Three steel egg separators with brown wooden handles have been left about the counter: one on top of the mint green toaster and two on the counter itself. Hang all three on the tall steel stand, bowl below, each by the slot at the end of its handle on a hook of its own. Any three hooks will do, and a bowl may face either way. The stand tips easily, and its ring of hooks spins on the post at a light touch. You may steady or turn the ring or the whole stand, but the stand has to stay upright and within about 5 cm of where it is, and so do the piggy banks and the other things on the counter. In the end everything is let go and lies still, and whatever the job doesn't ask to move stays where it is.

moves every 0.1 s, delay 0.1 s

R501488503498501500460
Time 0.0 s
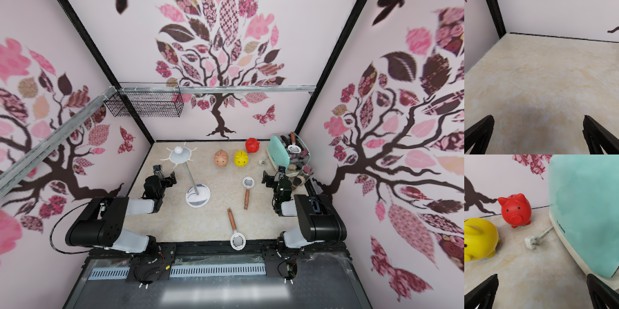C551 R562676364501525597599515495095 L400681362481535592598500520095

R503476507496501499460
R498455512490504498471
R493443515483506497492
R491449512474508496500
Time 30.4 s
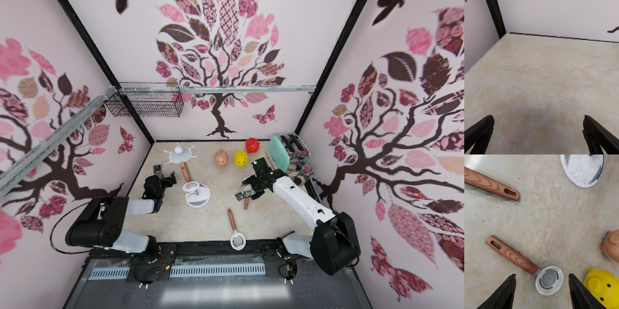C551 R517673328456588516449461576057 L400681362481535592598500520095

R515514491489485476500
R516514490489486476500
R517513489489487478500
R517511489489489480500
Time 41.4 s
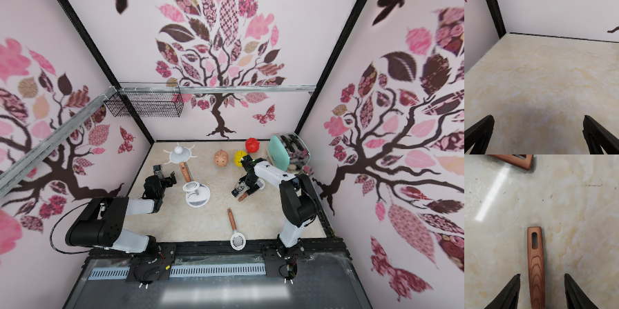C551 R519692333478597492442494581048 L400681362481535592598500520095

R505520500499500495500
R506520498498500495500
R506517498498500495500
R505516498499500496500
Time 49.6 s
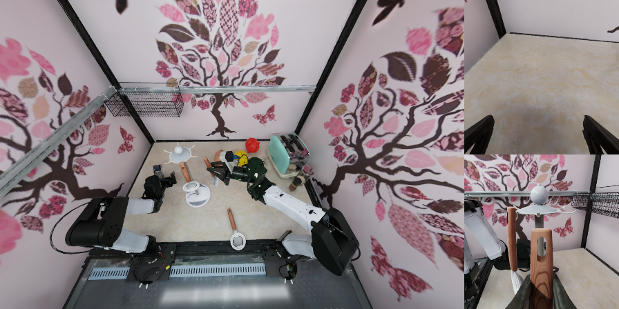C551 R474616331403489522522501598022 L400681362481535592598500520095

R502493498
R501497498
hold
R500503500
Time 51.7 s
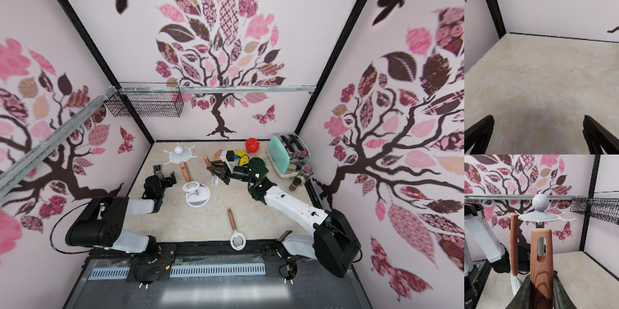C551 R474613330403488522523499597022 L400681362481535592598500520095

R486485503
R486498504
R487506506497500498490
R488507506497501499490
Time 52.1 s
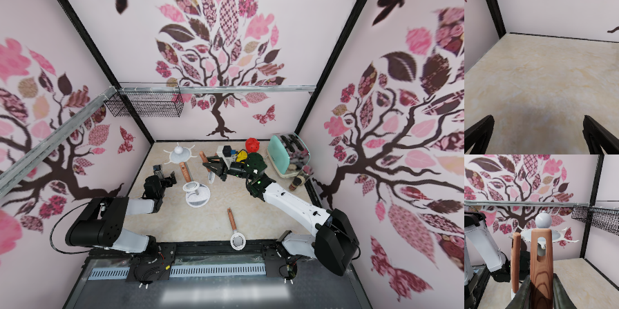C551 R471606330403486521521497598022 L400681362481535592598500520095

R492505505
R494502503
R497500503
R497500503
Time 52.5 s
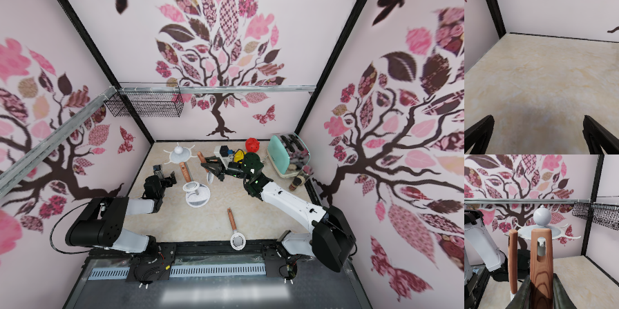C551 R469608331403487521522499598022 L400681362481535592598500520095

R497500503
R497500502
R498500502
hold
hold
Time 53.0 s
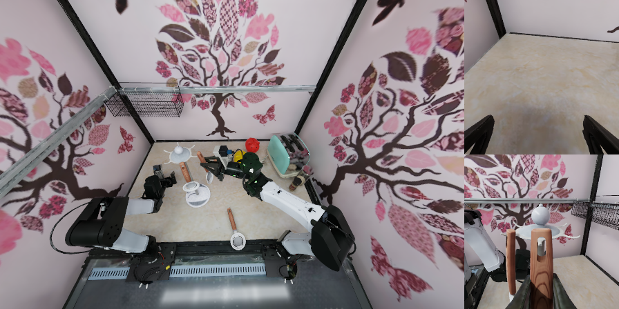C551 R469609332403488522522499597022 L400681362481535592598500520095

R500498500
R500498500
R500498500
R500498499
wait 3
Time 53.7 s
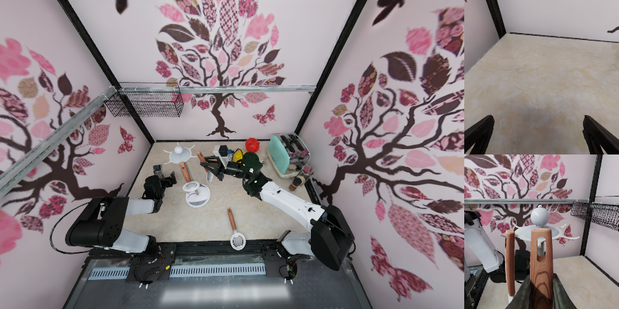C551 R468608332403487522522499597022 L400681362481535592598500520095

hold
R499500499
R499500498
R498500498
R497500500
R496500501
R494500502
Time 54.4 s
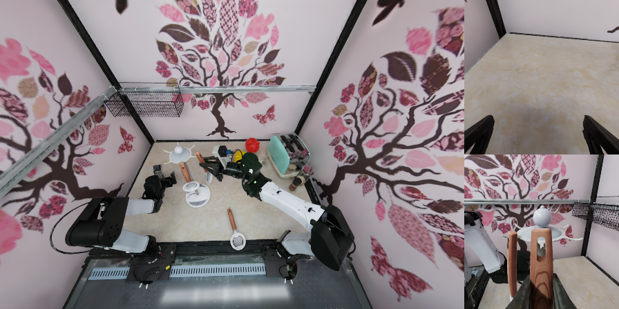C551 R468608331403487522522499598022 L400681362481535592598500520095

R494501503
R494501503
R494504503
R493505503
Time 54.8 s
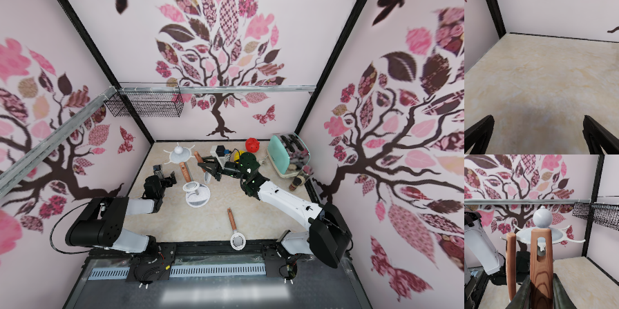C551 R466608331403487522522499598022 L400681362481535592598500520095

R495505502
R495505503
R496505503
R496505502
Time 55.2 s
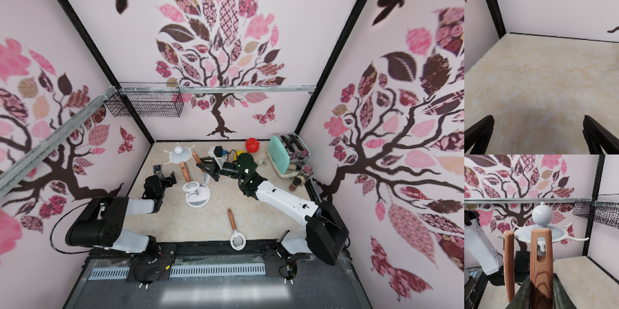C551 R464610332403487522522500598022 L400681362481535592598500520095

R495506502
R495507502
R495507502
R497505502
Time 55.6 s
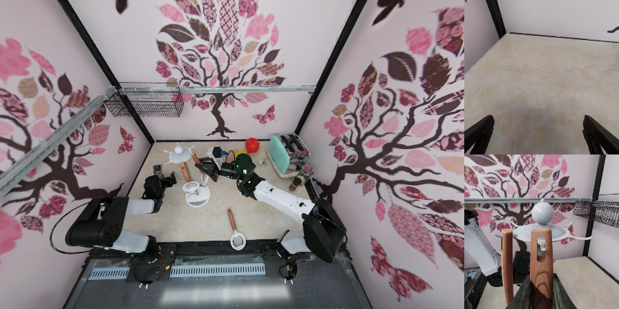C551 R462611332403487522522500598022 L400681362481535592598500520095

R499504502
R500502501
R500503501
R500503501
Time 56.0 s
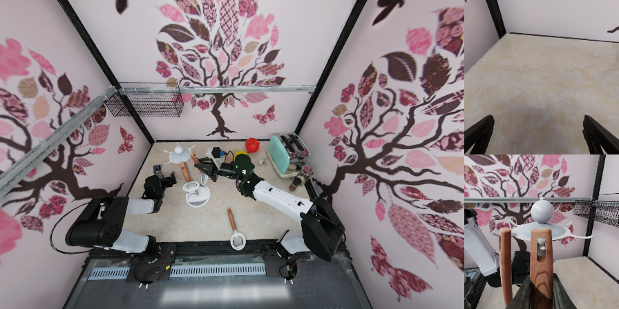C551 R462611332403487522522500598022 L400681362481535592598500520095

R500503501
R500503501
R500503501
R500503501
R500502501
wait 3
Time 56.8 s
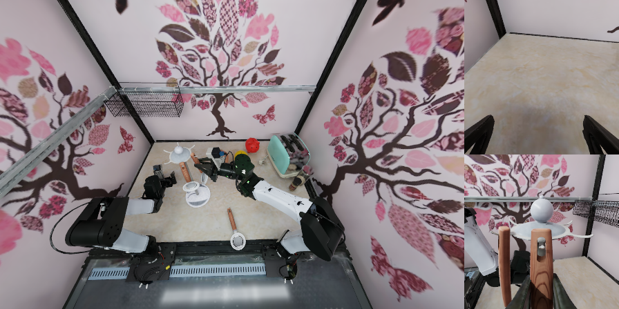C551 R462612332403487522522499597022 L400681362481535592598500520095

R501501500500500499517
R501501500500500499517
R501501500500500499515
hold
hold
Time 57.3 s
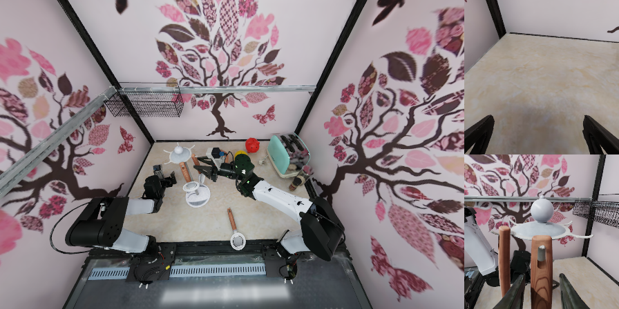C551 R462612332403487522522498597037 L400681362481535592598500520095

hold
hold
hold
R494501499
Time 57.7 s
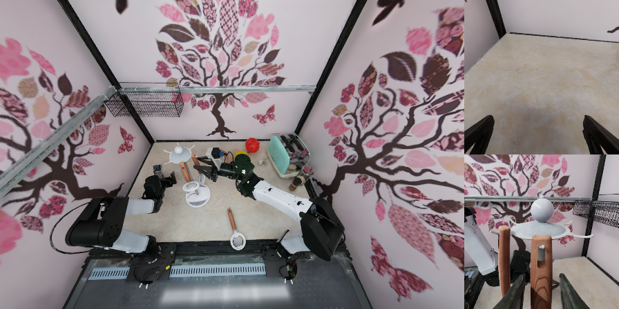C551 R462612332403487522522498597037 L400681362481535592598500520095

R489500498
R486499497
R484500496500502500500
R486501494499505500500
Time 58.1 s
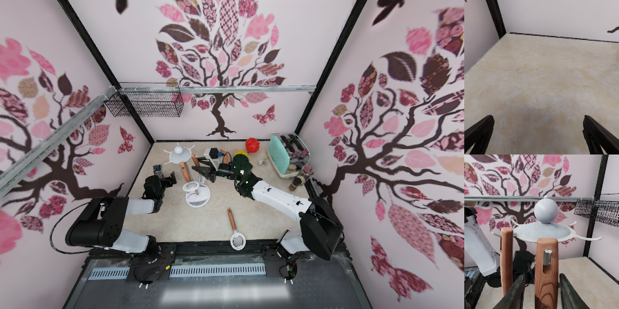C551 R460612331403487521522498598037 L400681362481535592598500520095

R488502493499508500500
R490502491500509500500
R493501490500511500500
R495501490500513500500
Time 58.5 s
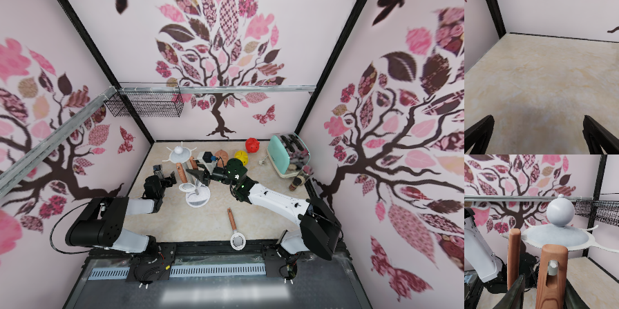C551 R455612328404487526526499596037 L400681362481535592598500520095

R496501491500515500500
R495502494500517500500
R496503498500517500500
R497504501499517499500
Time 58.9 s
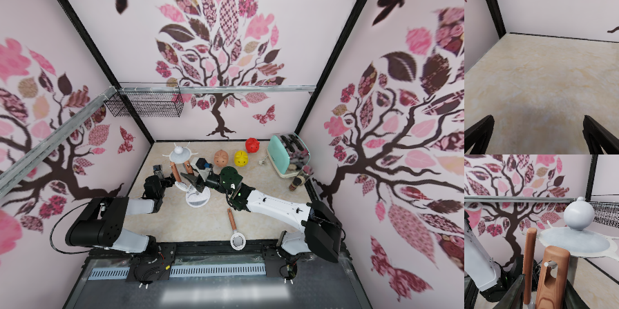C551 R451611323408487536537498593037 L400681362481535592598500520095

R498504502499516499500
R498504502499515499500
R497503502500514500500
R496502502500513500500
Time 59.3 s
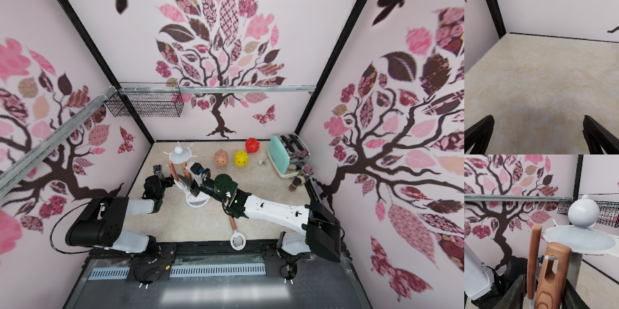C551 R450612322413487548549498587037 L400681362481535592598500520095

R497501503500509500500
R498499504500506501500
R499496505500504501500
R498496503
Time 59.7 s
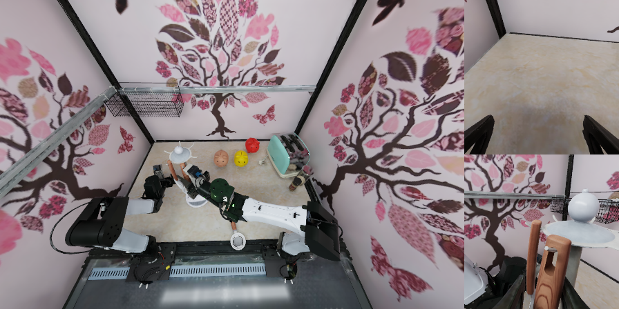C551 R450613323417489555556498583037 L400681362481535592598500520095

R497496501
R497498501
R497500500
hold
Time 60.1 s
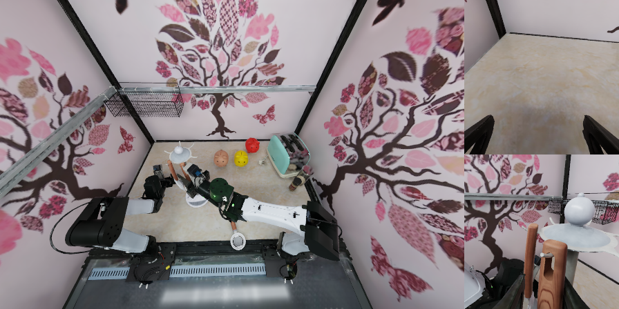C551 R449612323419488557557498582037 L400681362481535592598500520095

hold
R500498499
R500498500
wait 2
R512499493500499500511
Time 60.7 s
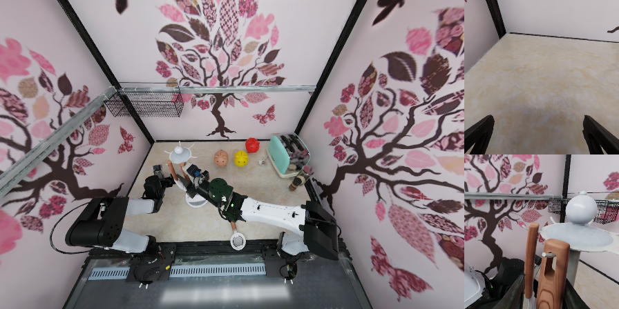C551 R449612323419488557557498582037 L400681362481535592598500520095

R523499486500499500511
R535502478498499499506
R542505474497499498500
R543510474495500497500
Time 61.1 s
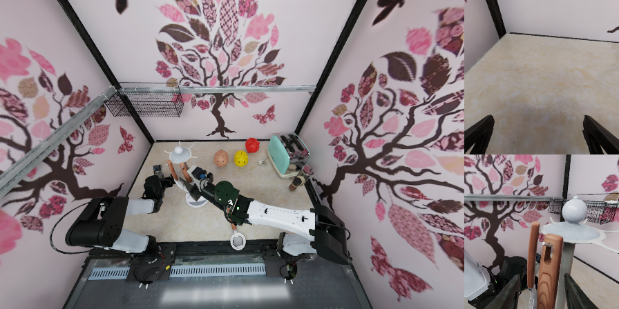C551 R455611319418487556557498582048 L400681362481535592598500520095

R530515484495501496500
R526529487492501493500
R524540488489501491500
R530550484487501489500
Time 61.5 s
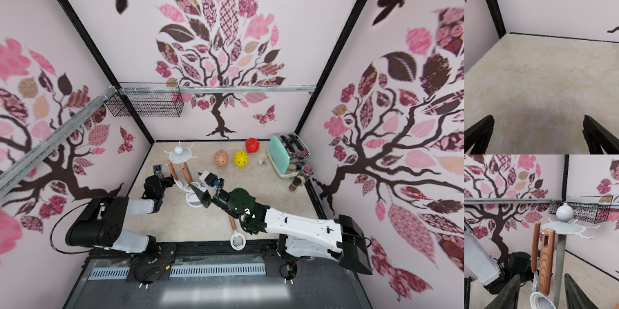C551 R465611312418489556556500583048 L400681362481535592598500520095

R524538488489501491500
R523538490489502492500
R523543490487502491500
R527553487485502489500
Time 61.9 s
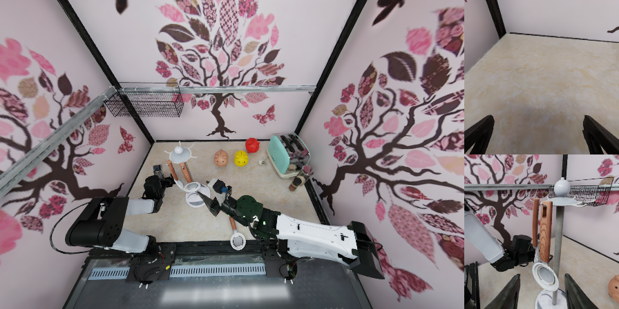C551 R472619308418499557557503582048 L400681362481535592598500520095

R523544490488502490500
R523544491486503489500
R524549491484505487500
R522548492485505488500
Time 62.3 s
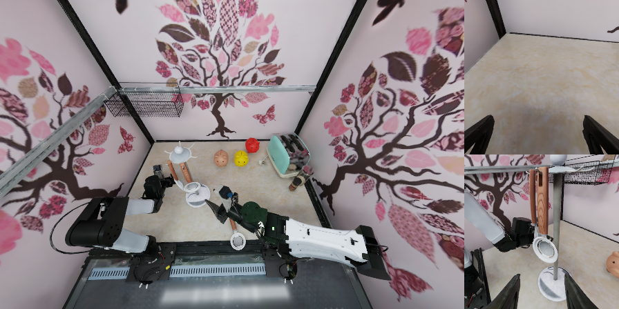C551 R478628304418511557558507581048 L400681362481535592598500520095

R523551493483506486500
R524553495481508484500
R524555495479510481500
R524551495478511481500
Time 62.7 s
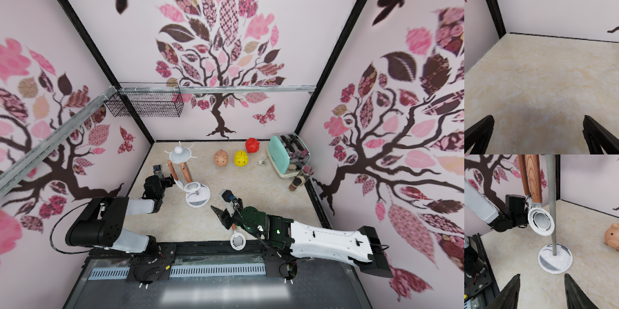C551 R483639301423528557562512578048 L400681362481535592598500520095

R522544498478513482500
R521540499479514482500
R521539499479514482500
R521538499479514481500
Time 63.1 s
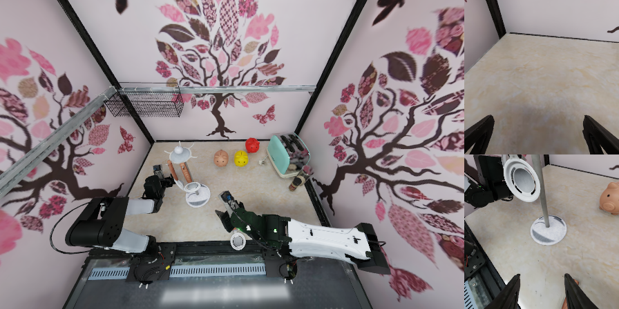C551 R487651301435552556571515568048 L400681362481535592598500520095

R521535500479515481500
R520534499479515481500
R520533499478515481500
R521533498478514481500
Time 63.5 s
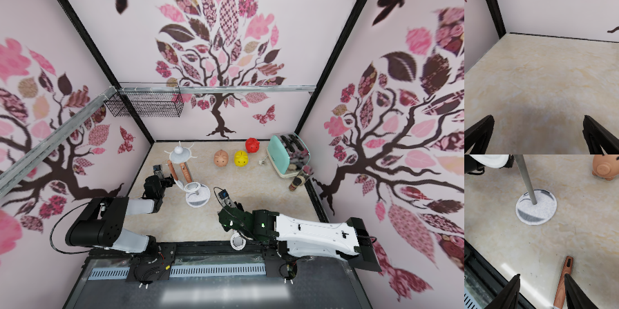C551 R489660301453572551581513557048 L400681362481535592598500520095

R521533497478514481500
R522532495478514481500
R522532494478514481500
R522529494479514481500
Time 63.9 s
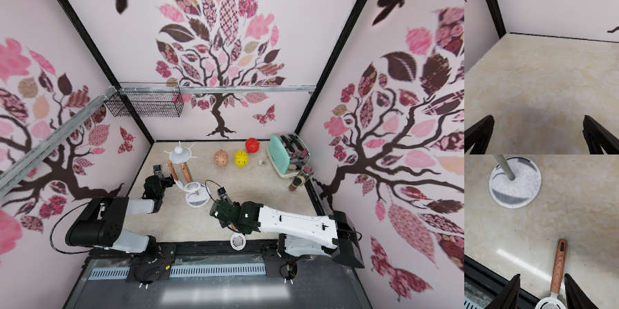C551 R491669302473587541590508544048 L400681362481535592598500520095

R520522493483511485500
R519518492486509488500
R519515492487508489500
R518515494488508490500
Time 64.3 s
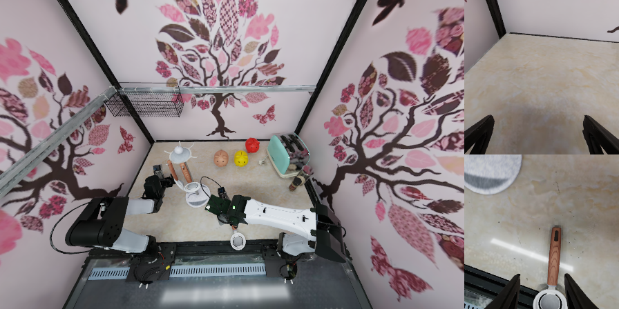C551 R494676302487595530594502535048 L400681362481535592598500520095

R517514495490507490500
R517513494492506492500
R516511493494505493500
R516511494495504494500
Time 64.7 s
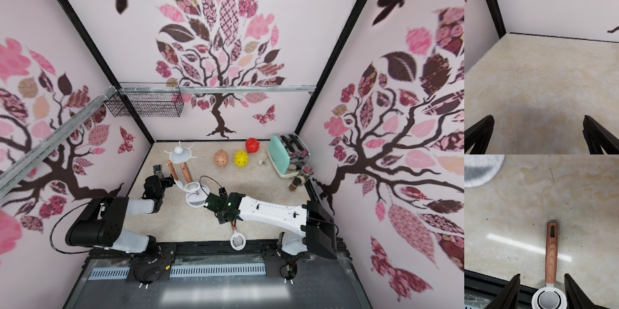C551 R495679301493597524595499531048 L400681362481535592598500520095

R516511494495504494500
R516511494495503494500
R516510495495503494500
R516509495496503495500
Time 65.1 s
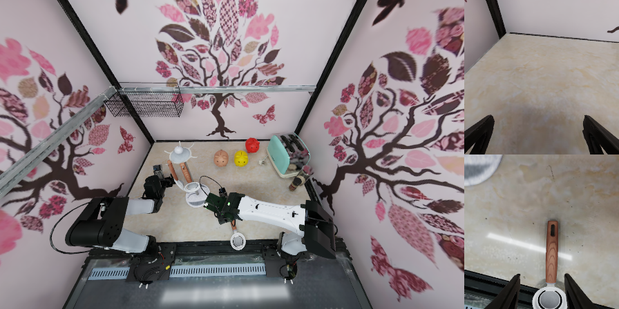C551 R495680301493597523595499530048 L400681362481535592598500520095

R516509495496503495500
R516509495496503495500
R514507495497503495500
R511505496498502496500
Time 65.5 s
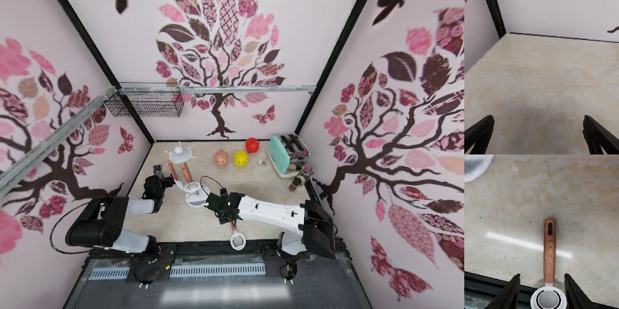C551 R497681301495598521596498529048 L400681362481535592598500520095

R507502497499501497500
R504501498
hold
hold
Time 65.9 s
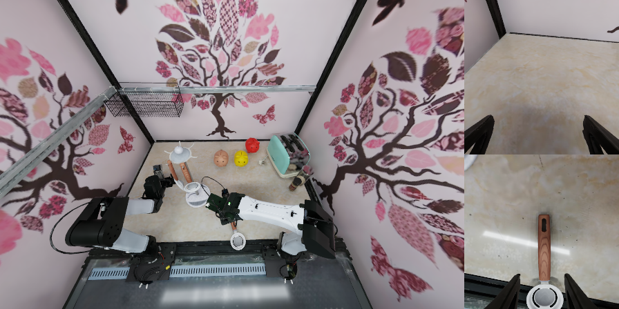C551 R499682300498598520596496527048 L400681362481535592598500520095

hold
hold
R499515502
R500527503
R500534504
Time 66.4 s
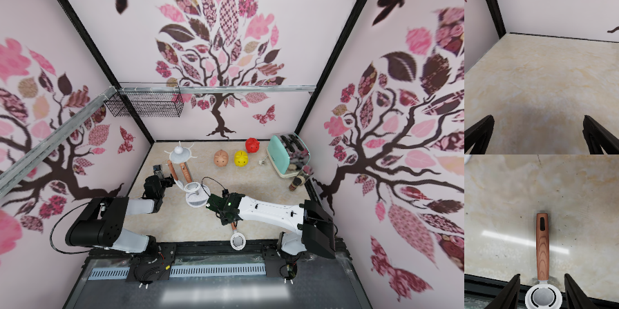C551 R500684300500598519596495527048 L400681362481535592598500520095

R495531506
R490523509502499505500
R488518508502499505500
R489515507502499504500
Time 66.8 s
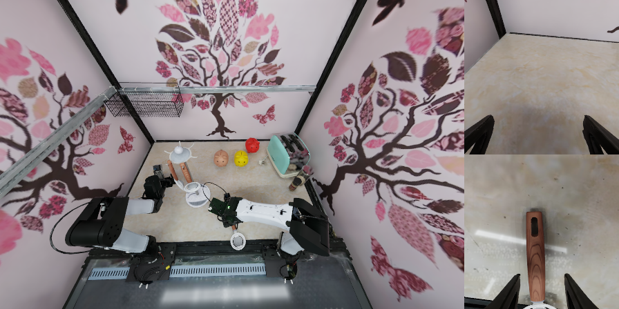C551 R502694300502598518596493526048 L400681362481535592598500520095

R490513506501498504500
R493512505501498503500
R494511505501498503500
R494511505501498502500
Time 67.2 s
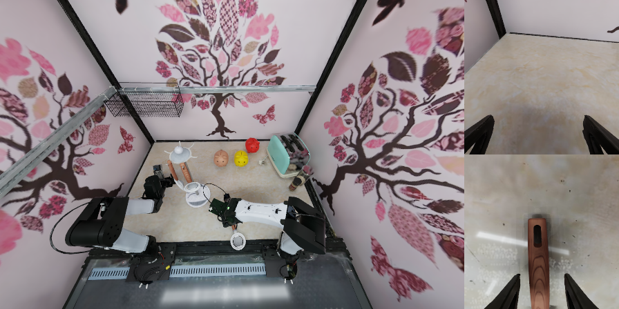C551 R501698300501598519596494526048 L400681362481535592598500520095

R494511505
R494509504
R495506504
R495503503
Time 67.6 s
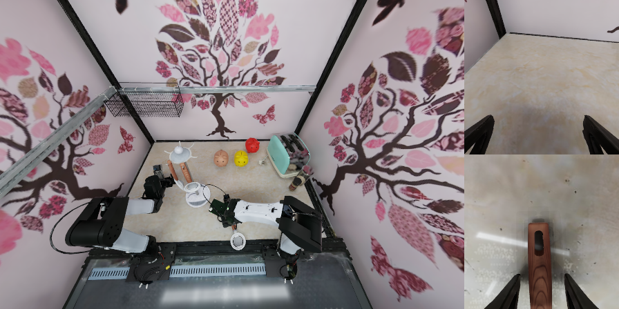C551 R500700301500598519596495526048 L400681362481535592598500520095

R496502503
R497502503
R497502502
R498502502
